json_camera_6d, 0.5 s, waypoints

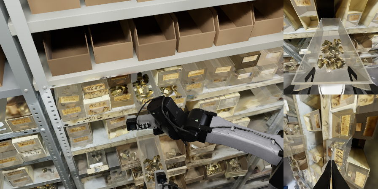R 34 54 935, -34 -24 91, -12 -95 -30, 3. L 55 331 1021, -17 -43 89, 98 -11 13, 83. Camera 979, 0 -67 -74
{"right": {"position": [0.034, 0.054, 0.935], "rotation": [-0.931, 0.214, -0.294, -0.124, -0.947, -0.297], "gripper": 0.003}, "left": {"position": [0.055, 0.331, 1.021], "rotation": [-0.043, -0.894, -0.445, 0.985, -0.113, 0.133], "gripper": 0.083}}

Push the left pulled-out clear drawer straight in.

{"right": {"position": [0.033, 0.048, 0.931], "rotation": [-0.939, 0.155, -0.306, -0.046, -0.941, -0.337], "gripper": 0.003}, "left": {"position": [0.019, 0.328, 1.005], "rotation": [-0.137, -0.824, -0.550, 0.956, -0.255, 0.144], "gripper": 0.042}}
